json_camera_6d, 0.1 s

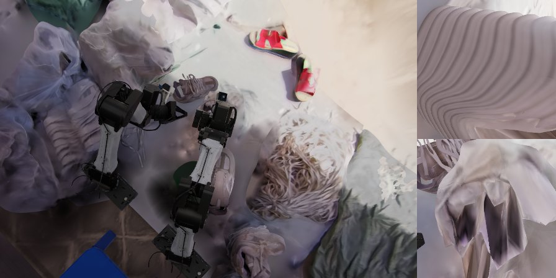R 14 -75 1402, -7 -32 94, 96 24 15, 95. L -95 -98 1526, 82 3 57, 57 -22 -80, 0. Camera 1647, 0 -18 -98
{"right": {"position": [0.014, -0.075, 1.402], "rotation": [0.275, -0.916, -0.293, 0.959, 0.238, 0.154], "gripper": 0.095}, "left": {"position": [-0.095, -0.098, 1.526], "rotation": [-0.098, -0.975, 0.199, 0.565, -0.219, -0.796], "gripper": 0.000}}

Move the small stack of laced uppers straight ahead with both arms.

{"right": {"position": [0.012, -0.082, 1.436], "rotation": [0.270, -0.909, -0.318, 0.961, 0.233, 0.152], "gripper": 0.095}, "left": {"position": [-0.093, -0.086, 1.537], "rotation": [-0.111, -0.974, 0.197, 0.577, -0.225, -0.785], "gripper": 0.000}}
